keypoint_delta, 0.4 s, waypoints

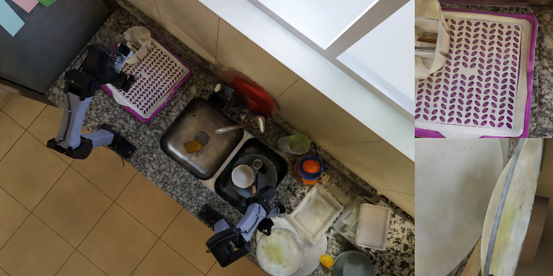R 267 1237 -332, 44 42 -79, 25 -90 -35, 3. L -309 1014 322, 29 87 39, 81 -1 -59, 92. Camera 1473, 0 100 7, 100 0 0

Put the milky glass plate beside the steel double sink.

R455438567573476549572483558 L500500500
